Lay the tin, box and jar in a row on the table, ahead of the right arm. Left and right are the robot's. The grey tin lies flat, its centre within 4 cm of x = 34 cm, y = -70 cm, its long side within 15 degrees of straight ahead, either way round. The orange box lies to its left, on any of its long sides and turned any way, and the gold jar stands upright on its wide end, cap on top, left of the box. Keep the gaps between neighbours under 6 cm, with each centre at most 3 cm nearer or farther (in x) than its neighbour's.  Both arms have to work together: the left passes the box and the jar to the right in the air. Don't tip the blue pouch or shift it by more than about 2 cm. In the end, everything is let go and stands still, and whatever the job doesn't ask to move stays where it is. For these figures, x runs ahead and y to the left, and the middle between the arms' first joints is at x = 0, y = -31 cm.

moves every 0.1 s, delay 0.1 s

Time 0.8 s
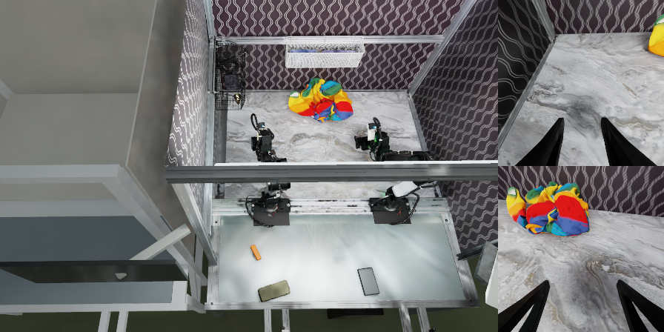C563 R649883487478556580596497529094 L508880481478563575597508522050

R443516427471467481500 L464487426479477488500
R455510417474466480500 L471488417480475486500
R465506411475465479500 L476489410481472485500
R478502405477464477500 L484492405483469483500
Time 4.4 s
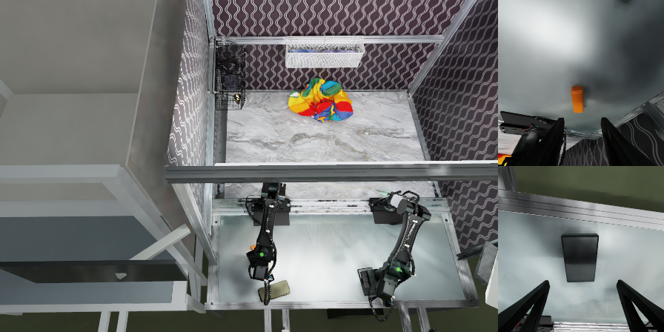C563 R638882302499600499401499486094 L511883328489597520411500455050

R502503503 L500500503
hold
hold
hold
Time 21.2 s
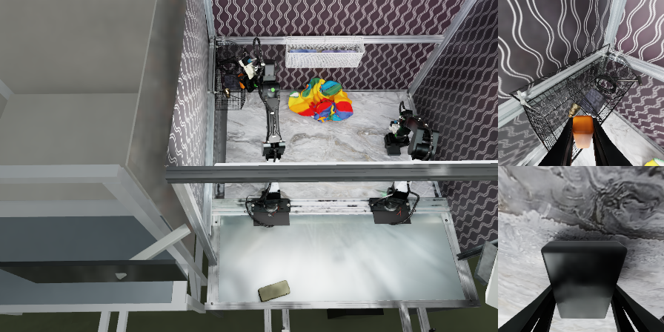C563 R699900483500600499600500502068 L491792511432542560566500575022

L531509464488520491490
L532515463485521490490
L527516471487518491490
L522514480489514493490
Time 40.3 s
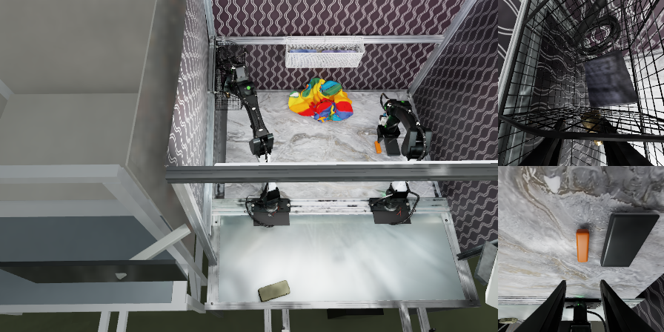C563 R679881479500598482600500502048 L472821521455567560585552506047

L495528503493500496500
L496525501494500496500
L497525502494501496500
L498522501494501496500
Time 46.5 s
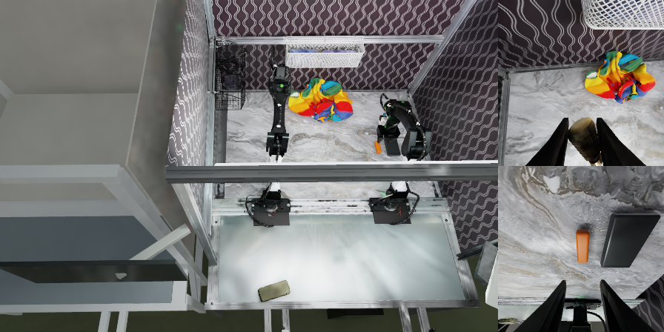C563 R679882479501599483600499503048 L549837527523579556597479490038

R442484524532481501500 L582541480474493464500
R427477531541477503500 L581540475471492465500
R419470531546477507500 L579539467466491468500
R416464529548478510500 L578538463463491470500
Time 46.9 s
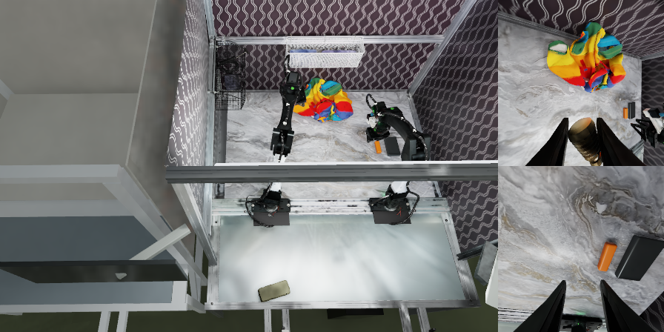C563 R658877480500599513596497528048 L573851519546582534586449509038

R416457523548479515500 L575536455459490473500
R415449517547480518500 L573536448456490475500
R419443508545482521500 L567532443454489479500
R422438502543483524500 L563529441453489482500
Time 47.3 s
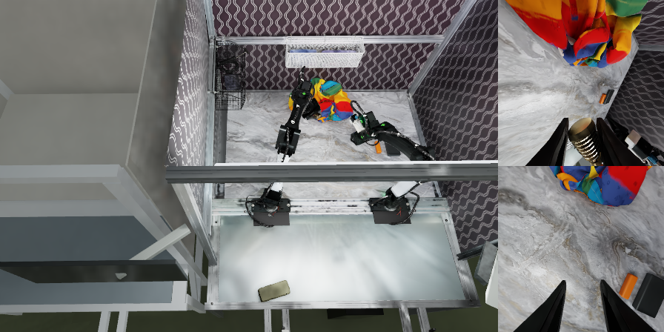C563 R633869478479585547586493551048 L596864504562578506571441539038

R439444501535488522500 L548520451460491486500
R454449504528492520500 L535514462467492489500
R471460511520497515500 L519505478479495492500
R482470512514500511500 L509500488487496495500
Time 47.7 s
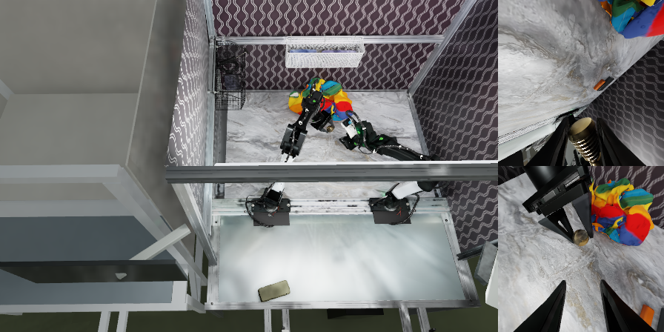C563 R619859474460568562579492560048 L609870491569571486562452562038

R488476512510501508500 L504499493492498496500
R489479510508501507500 L502500493494499497500
R490481509507501507500 L502500493495500497500
R490481508507500507500 L501501492495501498500
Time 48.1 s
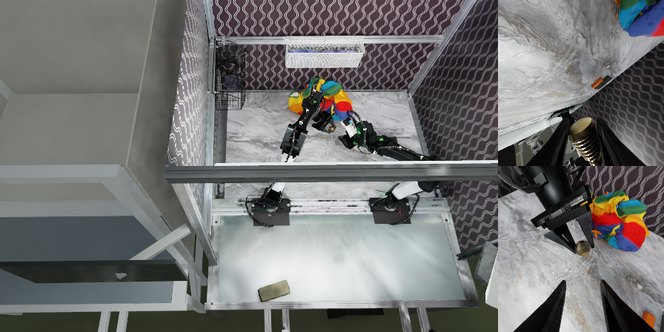C563 R618858475459565564580492559048 L610870491571569485560453565038

R491483508507500506500 L501501493496501498500
R493486506505500505500 L500500495497501499500
R496489504504500503500 L499501496
R498493503 L499501497
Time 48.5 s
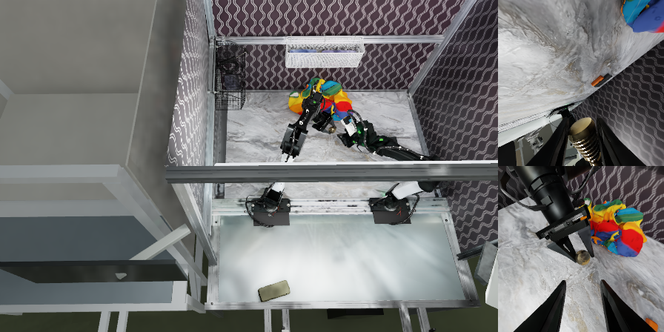C563 R616855477456560567580493559048 L610870490572567483559453566038

R499496501 L499501498
R499497501 L499501499
R500498500
hold
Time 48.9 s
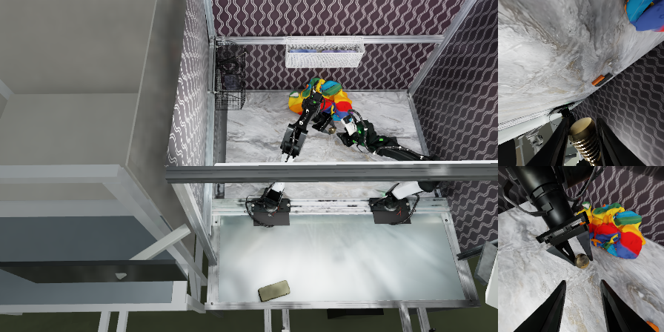C563 R616854477456559567580493559048 L610870489572567482559455567038

hold
hold
hold
hold
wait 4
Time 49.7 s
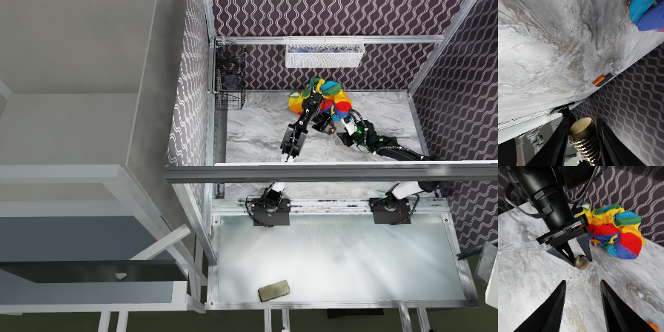C563 R616853477456559568581493559048 L610870489572567482560455566038

hold
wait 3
R499503502498501501500
R497505505496502502500
R493510512493504504500
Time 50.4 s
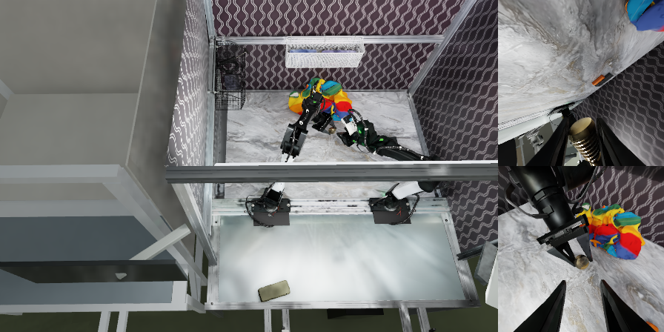C563 R616852478455558568581493559048 L610870489572567482560454566038

R490518517489505505500
R488526519487505505500
R489528519488505505500
R490524515491503504500
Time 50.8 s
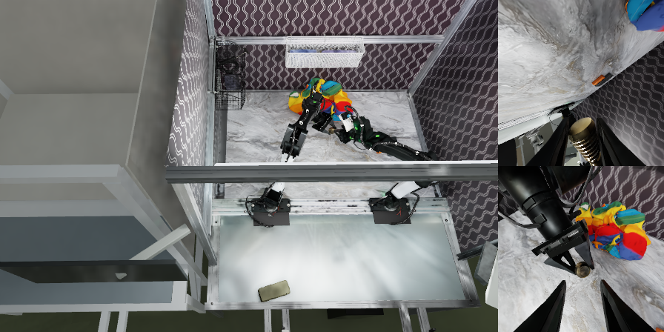C563 R612856483457562566584500555048 L610870490572567482560454566038

R490520513494502503500
R492515511496501503500
R493511510498501503500
R495508508498500503500
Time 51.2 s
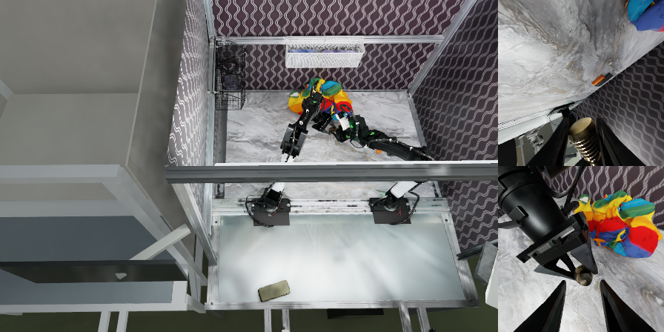C563 R611860485457564564584503554048 L610870490572567482560454566038

R496507506498500503500
R497507505498500502500
R497507505
R497508505
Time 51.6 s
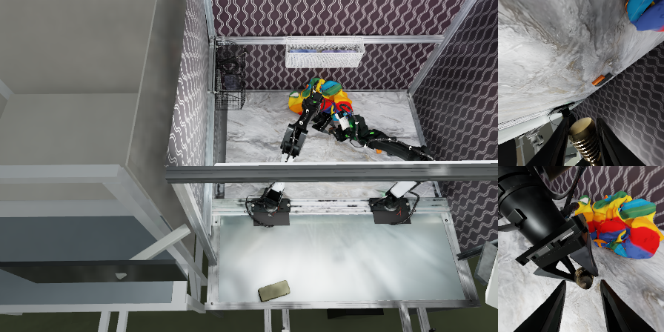C563 R610860486457564564584503554048 L610870490572567482560454566038

R498508504
R498508503
R499505501
R499502500
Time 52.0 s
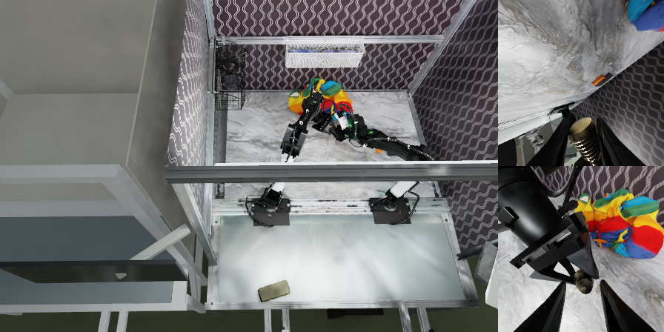C563 R610861487456564563584505554048 L610870490572567482560454566038

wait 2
R501502500
R501502500
R501502500
R501502499
R501502499
R501502499
R501502499
R501502499500500500495
R501502499500500500495
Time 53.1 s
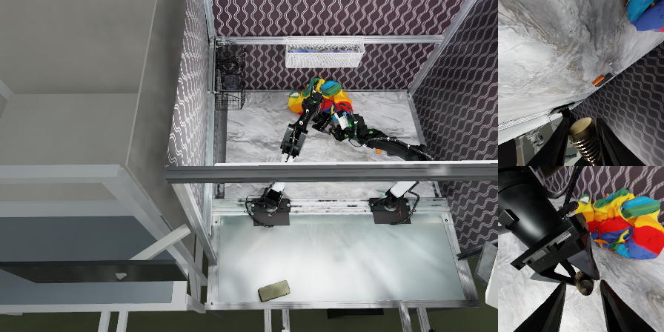C563 R609861487456564563584506554046 L610870490572567482560454566038

R501502499500500500492
R501501499500500500492
R500500500500500500492
R500499500500500500492
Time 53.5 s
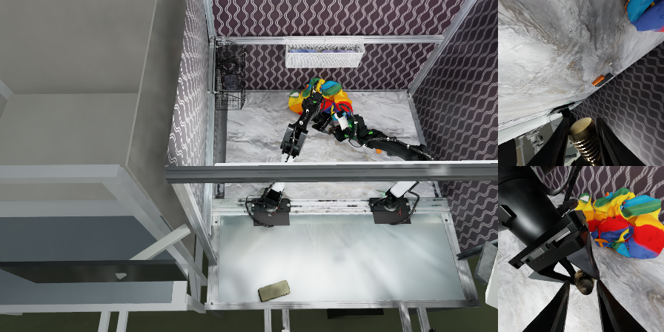C563 R610862487456564563584506553035 L610870490572567482560454566038

R500499500500500500492
R500499500500500500492
R500499500500500500492
R499499499500500500492
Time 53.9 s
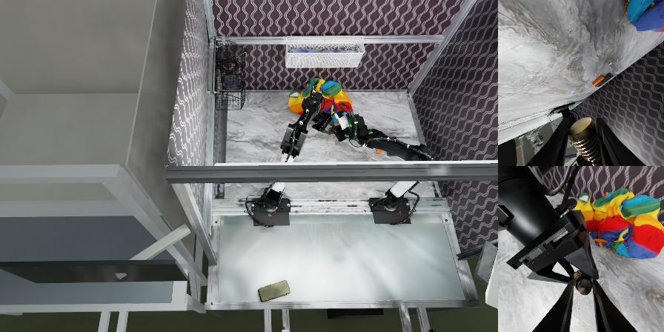C563 R610862487456564563585506553024 L610870490572568482560454566038

R498499499500500500492
R499499499500500500495
R500499500500500500495
R500499500500500500506
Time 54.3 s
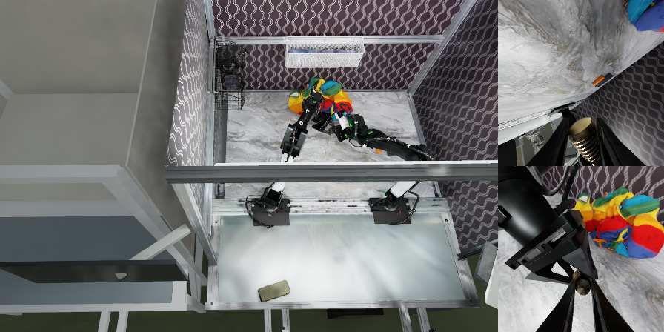C563 R610862487456564563585506553023 L610870490572568482560454566038

hold
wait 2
L500500500500500500525
L500501500500500500525
L500500500500500500516
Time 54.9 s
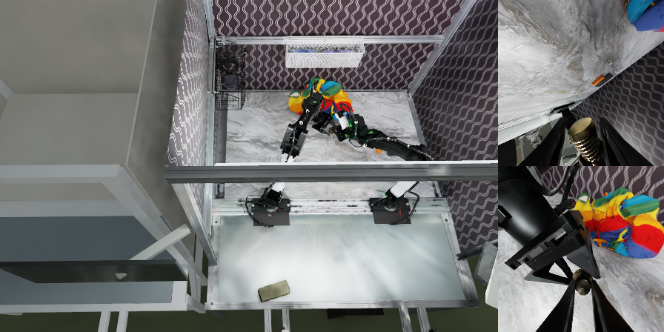C563 R610862487456564563585506553023 L610870490572568482560454566061

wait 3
L499500500
L499499500
L492494502
L486488503
R509502502500502499500 L474482506504500501500
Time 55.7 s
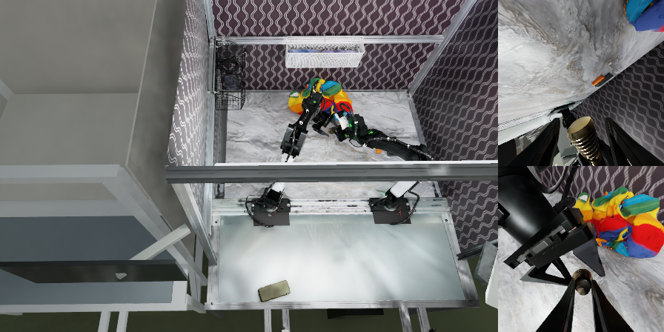C563 R610862487457565563585505553023 L609869490572568483559453566062

R518504504499504499500 L464480507507501503500
R542512505496508496500 L454481507514503506500
R565520505494512494500 L448477507522505509500
R582527498491516492500 L447475506528506512500
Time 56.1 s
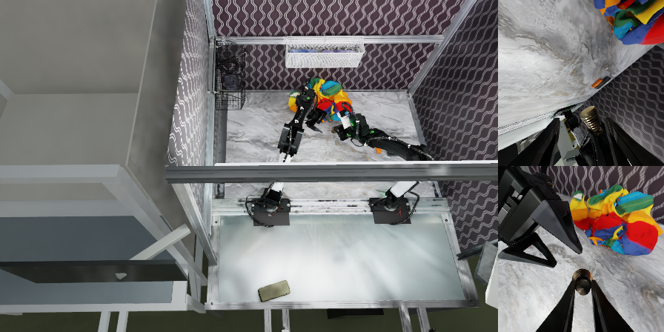C563 R620864490463567564589505546023 L598867496569571489561450561062

R586530492490516492500 L447476503529507514500
R584531483489515492500 L458483502525507512500
R583533478488515492500 L468490503520506510500
R569536474488512494500 L481495502513504507500
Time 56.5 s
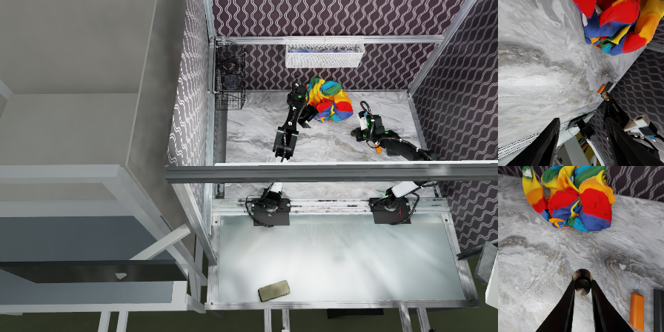C563 R649873488482575563597502525023 L584861497561579503569444546062

R556539474489510495500 L489496501508503505500
R532540479492504497500 L494493500506502503500
R516538485495501498500 L495492499505501502500
R504528494 L496492499505501501500
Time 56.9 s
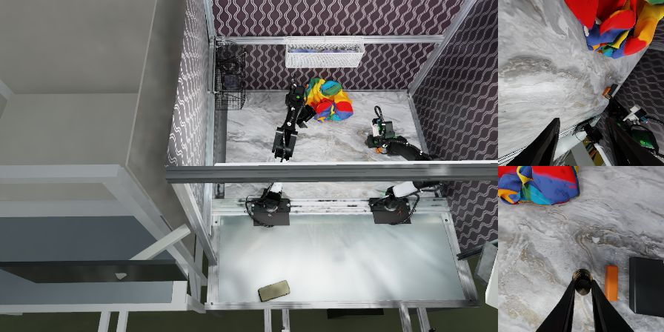C563 R663884482492582556599500514023 L582862497559581505572445542062

R500521500 L496491499504500501500
R500518502 L497491499504500500500
R500517501 L498493499
R501515499 L498497499
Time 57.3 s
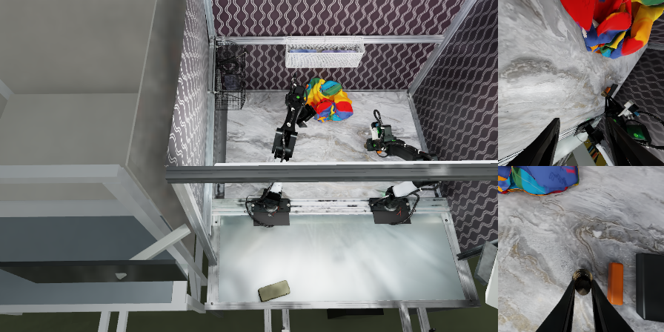C563 R663888482491582557599500515023 L582860497558581508573444540062

R501513498
R501510498 L500502501
R501510498
R501510496
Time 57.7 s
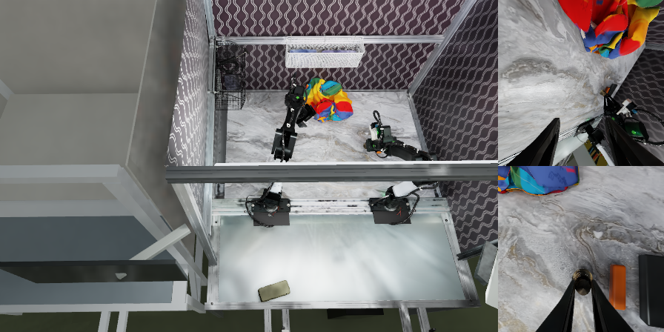C563 R663889483491581558599501515023 L581860497558581508573444539062

R502510496
R502510495
R502510495
R501509496
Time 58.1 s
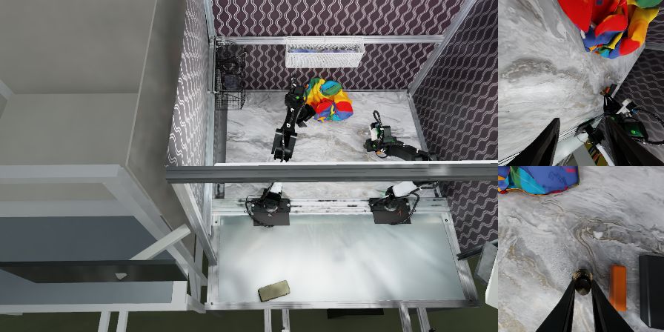C563 R663890482491581558599500515023 L581860497558581508573444539062

R501505498
hold
hold
hold
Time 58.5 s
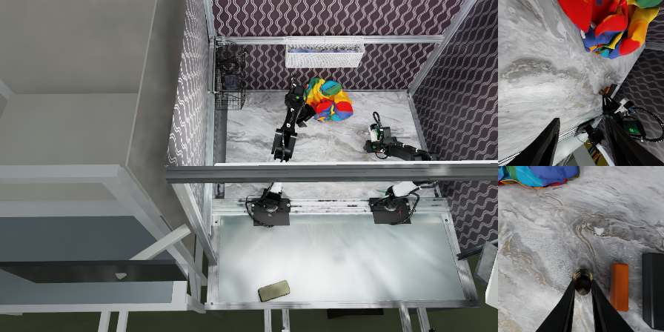C563 R663892482491582557599500516023 L581860497558581508573444539062

hold
hold
R500499499500500500534
R500499499500500500533
R500499499500500500520
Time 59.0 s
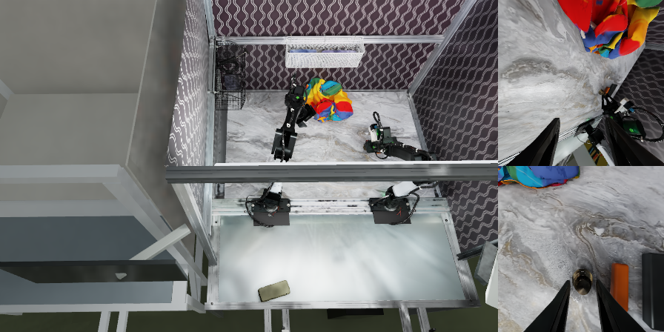C563 R663892482491582557599500516055 L581860497558581508573444539062

hold
R500498499
R500497498
R500490495
R501484492
R502474488
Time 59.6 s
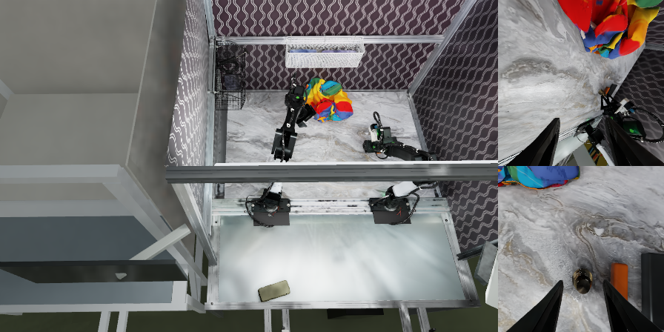C563 R664890481491581558599500516056 L581860497558581508573443539062

R502469486
R502460485
R501454486
R502452484
